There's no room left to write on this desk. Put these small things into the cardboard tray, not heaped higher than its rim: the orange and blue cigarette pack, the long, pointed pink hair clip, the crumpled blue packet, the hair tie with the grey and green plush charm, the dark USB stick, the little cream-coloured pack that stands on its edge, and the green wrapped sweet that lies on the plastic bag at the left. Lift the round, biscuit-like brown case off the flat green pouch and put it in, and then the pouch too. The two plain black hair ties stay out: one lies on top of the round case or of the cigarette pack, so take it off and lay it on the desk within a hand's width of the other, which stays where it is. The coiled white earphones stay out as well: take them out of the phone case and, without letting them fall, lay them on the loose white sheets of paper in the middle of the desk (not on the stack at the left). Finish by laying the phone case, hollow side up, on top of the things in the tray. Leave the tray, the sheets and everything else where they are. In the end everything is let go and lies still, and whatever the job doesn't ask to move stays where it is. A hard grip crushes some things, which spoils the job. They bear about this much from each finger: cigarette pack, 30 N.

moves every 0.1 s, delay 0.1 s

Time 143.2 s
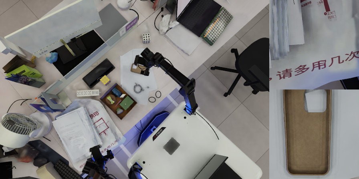C583 R515786331477597506525500597087 L442775182487594532593500537087

R488537502
R487538503
R487535504
R492522504
R494518504
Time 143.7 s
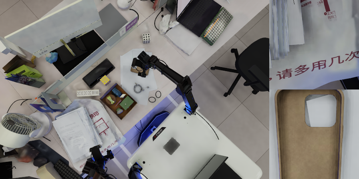C583 R511802331478597505525501597087 L442775182487594532593500537087

R494518504
R494521503
R495518501
R495513502
R497509502
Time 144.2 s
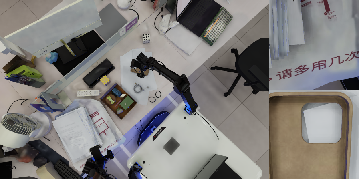C583 R508810332477597505525501597087 L442775182487594532593500537087

R498508502
R498508502
R498509501
R499509501
R499508501
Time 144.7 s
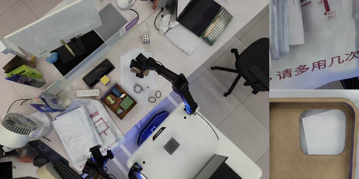C583 R508813332477597505525501597087 L442775182487594532593500537087

R499506502
R500503502501501500494
R500503501501501500494
R500503500500501499488
R501503499500500499488
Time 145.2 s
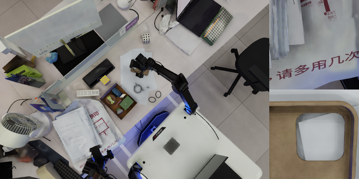C583 R507815333477597506526500597081 L442775182487594532593500537087

R501502498499500499488
R501503498499500499488
R501502498499500499488
R501502498499500499494
R501502498499500499494
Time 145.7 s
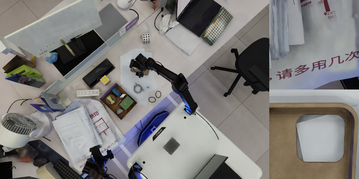C583 R507815333477597507526500596072 L442775182487594532593500537087

R501502498499500500494
R501502498500500500504
R501502498
R501502498
R501502498
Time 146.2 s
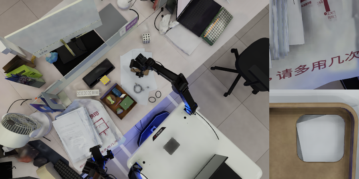C583 R507815333476597507526500596072 L442775182487594532593500537087

R501502498
R501501498
R501501498
R502491495
R503481491
R496472476499498499500
R486465467501496501500
R481466466503491502500
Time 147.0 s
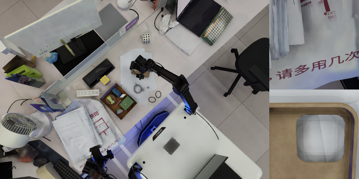C583 R506809324480598503524502597072 L442775182487594532593500537087

R484471471503488502500
R489477480503489501500
R488476480503488501500
R485473477503486502500
R486475477503486502500
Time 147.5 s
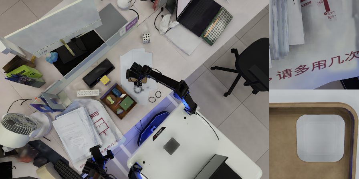C583 R500801309481598498505503600072 L442775182487594532593500537087

R486476477503485503500
R486476475502485503500
R486476478502486503500
R485477475502485503500
R484478474502485503500
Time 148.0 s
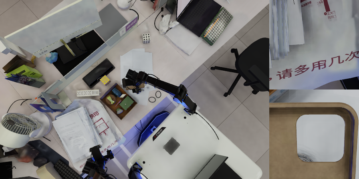C583 R496795297482598495484502599072 L442775182487594532593500537087

R486482476501486503500
R486484474500486503500
R485483473501485503500
R485484475501486503500
R485485472500485503500
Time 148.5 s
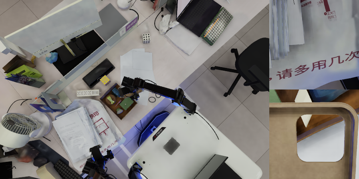C583 R490789284482598490462502593072 L442775182487594532593500537087

R484486471500485503500
R485487474501486504500
R485490472500485504500
R483492472500485504500
R484494474500486504500
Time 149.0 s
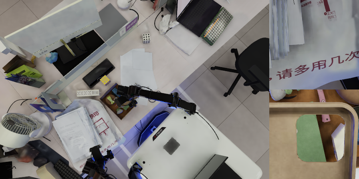C583 R483786270483598486442502582072 L442775182487594532593500537087

R485504475500487504500
R484513478500488504500
R484513484500491505500
R488516492500495505500
R490515500501498505500
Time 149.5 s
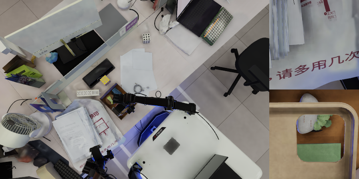C583 R479794258486597481429504570072 L442775182487594532593500537087

R490512504501499505500
R489506504501499506500
R491504504501500505500
R492500504501500505500
R492499504501500505500
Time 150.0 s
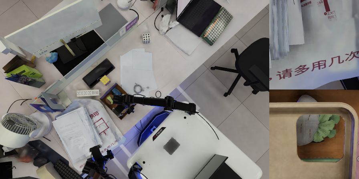C583 R478801257486597481428503569072 L442775182487594532593500537087

R492499504501500504500
R492498504501500504500
R493500504501500504500
R493501504501500504500
R493500504501500504500
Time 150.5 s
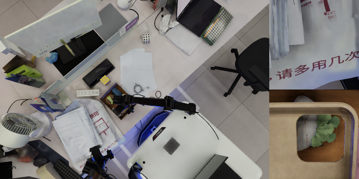C583 R477804257486597481428503569072 L442775182487594532593500537087

R493496505501500504500
R494495504501500504500
R494495504501500504500
R494494504501500504500
R494492504501500504500
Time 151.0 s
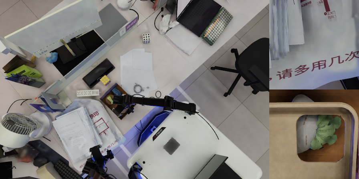C583 R477806257485597481428502569072 L442775182487594532593500537087

R495493504501500503500
R496493503
R498495502
R499498501
hold
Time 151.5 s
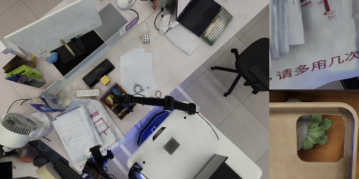C583 R475804258482597482428500569072 L442775182487594532593500537087

hold
hold
R501501500500500500514
R501501500500500500511
R500500500500500500507
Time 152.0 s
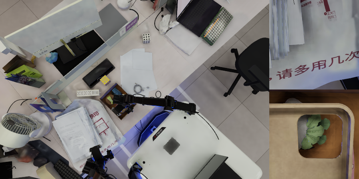C583 R475804258482597482428500569079 L442775182487594532593500537087

hold
hold
hold
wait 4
R503482503
R506464507
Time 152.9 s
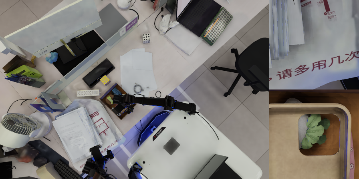C583 R475803259482597482428500569083 L442775182487594532593500537087

R518460521500501499500
R530465534500502498500
R532479537500504497500
R528489532500504497500
R524494526500503498500
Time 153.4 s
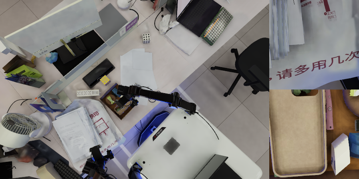C583 R485787272482597484431499573083 L442775182487594532593500537087

R516496517
R516496518500502499500
R520497523500502498500
R524496528500503498500
R518498521
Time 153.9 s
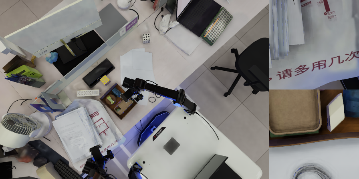C583 R494785283483597486435500576083 L442775182487594532593500537087

R517499519500502499500
R520500521500502498500
R524498529500504498500
R518500521500503499500
R517501519500502499500
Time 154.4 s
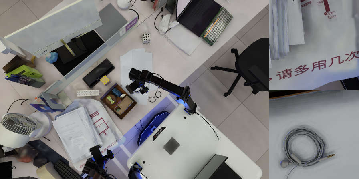C583 R503783295484598487439500579083 L442775182487594532593500537087

R519501522500502499500
R523500529501503499500
R518501520
R517501519500502498500
R518502520500502498500
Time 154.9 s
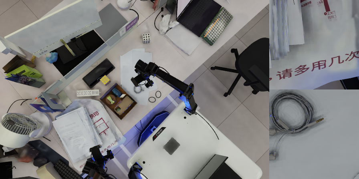C583 R511782306484598490443499582083 L442775182487594532593500537087

R520502523500503498500
R517502520
R510502511499501499500
R508502508
R507504508499501499500
